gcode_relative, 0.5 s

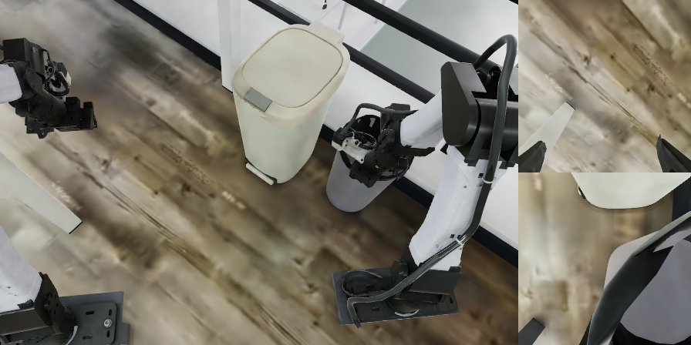R 318 -325 252, 22 21 -95, 71 -71 0, 9. L 435 345 366, 29 -2 -96, 0 -100 3, 92. Camera -73 -14 1080, 44 -7 -89, -9 -100 3

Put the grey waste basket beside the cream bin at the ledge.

T1 G91 G1 X-0.3 Y0.0 Z-0.2 A0.0 B-0.1 C0.2 S0.0
